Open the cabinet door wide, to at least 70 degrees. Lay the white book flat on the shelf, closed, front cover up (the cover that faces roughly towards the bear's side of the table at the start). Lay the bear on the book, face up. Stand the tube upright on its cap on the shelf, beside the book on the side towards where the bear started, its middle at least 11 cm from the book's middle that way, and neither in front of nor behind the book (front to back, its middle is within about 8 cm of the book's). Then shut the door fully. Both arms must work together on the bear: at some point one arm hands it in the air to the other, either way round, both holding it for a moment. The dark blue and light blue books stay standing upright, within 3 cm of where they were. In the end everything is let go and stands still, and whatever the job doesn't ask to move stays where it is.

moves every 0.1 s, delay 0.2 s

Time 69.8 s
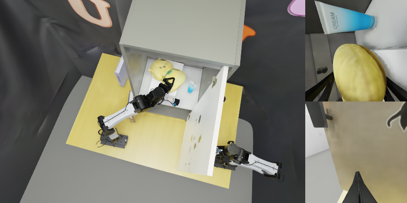C573 R557794263400501493493500600000 L528781363561535571476593474094

L474491465
L479494472
L481498476498501503500
L485505480498500505500
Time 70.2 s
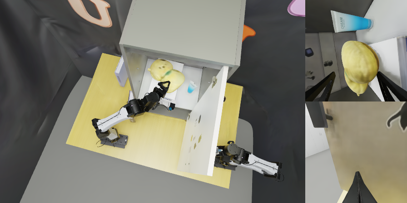C573 R557794263400501493493500600000 L520774354563532571479595476094

L488508481497501506500
L489507482497501505500
L489505485498500504500
L491504487498500503500
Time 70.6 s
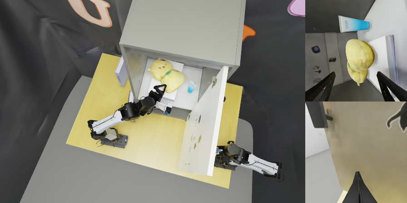C573 R557794263400500493493500600000 L516773349562532571479595476094

L492503488498501503500
L493504490498501503500
L493503489498501503500
L493502488498501503500
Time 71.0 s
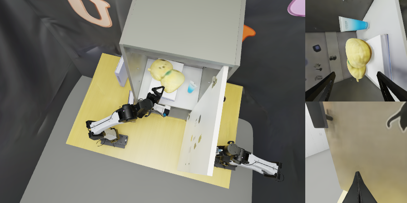C573 R557794263400500493493500600000 L513772347562533571478594475094

L494501489499501503500
L495500491
L496499494
L497499495
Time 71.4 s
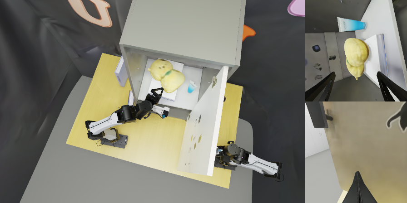C573 R557794263400500493493500600000 L512773344561535571476594475094

L498499495
L498499495
L498499495
L498499495
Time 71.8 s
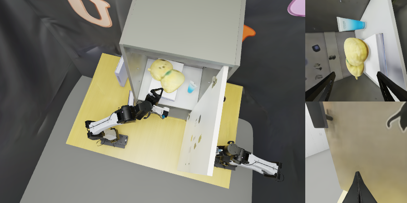C573 R557794263400500493493500600000 L511773344561535572476594475094

L499500496
L500501498
hold
hold
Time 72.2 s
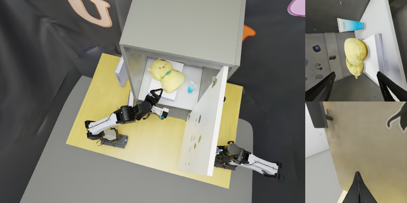C573 R557794263400500493493500600000 L511773343561536571475593474094

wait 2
L495498495500500499500
L489496490501499498500
L478494483502497498500
L468495481503494498500
R493500502 L460503485504492499500
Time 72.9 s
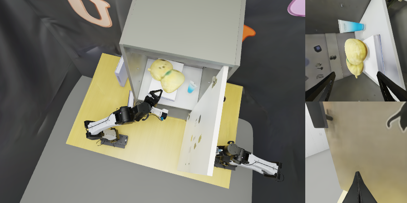C573 R557794263400500493493500600000 L509771341562534570477594475094

R486500504 L456509490504491501500
R481500505 L457513493504490502500
R474498508500504501500 L457512495504490502500
R470493511501508503500 L458514497504490502500
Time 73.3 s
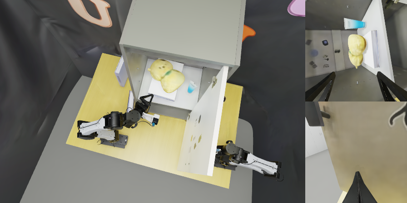C573 R553796264400503492492501600000 L495768333562528574483596478094

R468490513501511504500 L458514499504490502500
R466487519501516505500 L457514503505489501500
R464484524501520505500 L457514506505489501500
R463479529501522506500 L458517515504485502500
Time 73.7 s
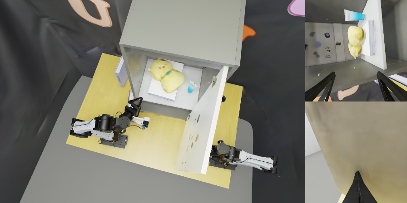C573 R542800265400506496496501600000 L482769330559523578487597480094

R464475534502524507500 L458516520503482502500
R467475536501524507500 L464518522503481504500
R470475537501524508500 L466520525501479505500
R472474538501523508500 L466519527499478505500
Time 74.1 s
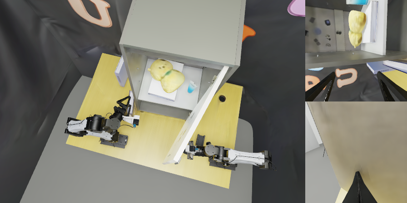C573 R530802271401508511511500599000 L468771334550519584493598481094

R473474540501523508500 L467518527497477505500
R474474542501523508500 L471519525495480505500
R477475544501523508500 L473521522493483505500
R478475546501523508500 L473522521493485505500
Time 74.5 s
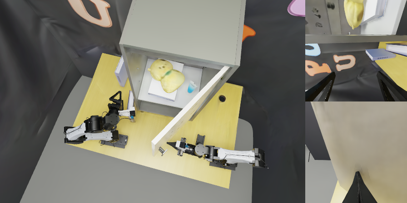C573 R519802280405508530530498595000 L455775343525521595497598479094

R481476547501522507500 L474520518493487504500
R483477550501523507500 L475520518493489503500
R486479552501523506500 L476519519493489502500
R488480553501523506500 L476519520493489502500
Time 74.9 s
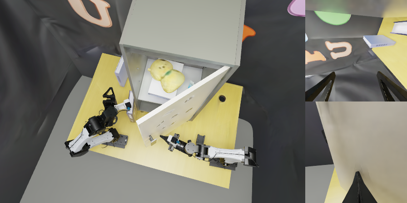C573 R509801290412507547547497588000 L441779350500527596501596473094

R492480554501523506500 L479519523494491502500
R494481555501523506500 L481519527494491502500
R497482556501523506500 L485520530494493502500
R499483557501523505500 L489518532494494501500
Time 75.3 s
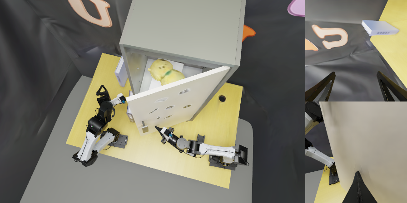C573 R502800305424505564564497577000 L427784355478533592507594468094

R502485555501522505500 L491517531495495501500
R505485553501520504500 L496513523497498501500
R507488550501518503500 L501509515
R509489545501516503500 L503506509
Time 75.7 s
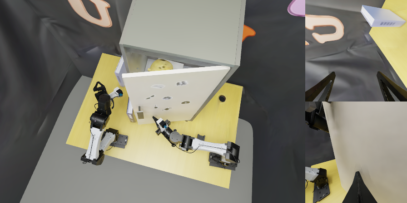C573 R500799320437503577577498563000 L422788362468537587510593464094

R510491542500515502500 L503505507
R510493537500513501500 L503506507
R509493534500512501500 L502507507
R509494530500510501500 L502506506
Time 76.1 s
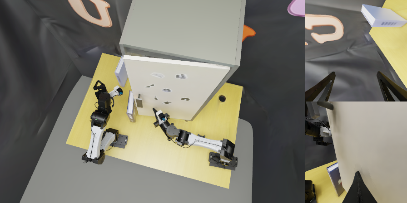C573 R501797330446502584584499554000 L423788363469537588510593465094

R509495527500509500500 L501504504
R508496522500507500500 L501503503
R509496521500507500500 L500502501
R511497519500507500500
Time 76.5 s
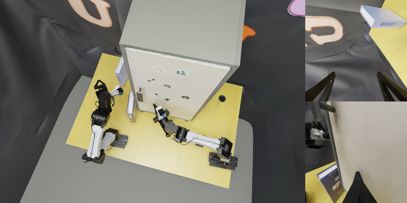C573 R501797336451501587587499549000 L423789364470537588509593464094

R512497519500508500500
R516497511500508500514
R519497504500508500507
R526497492500508500530
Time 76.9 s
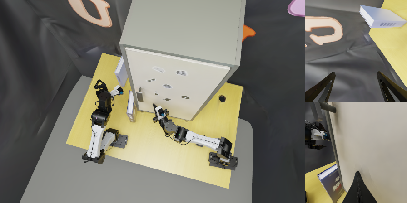C573 R500797336450501587587499550002 L423789364470537588509593464094

R532495485500508500524
R533487480500507502516
R529479482501506504500
R523479482501504505525
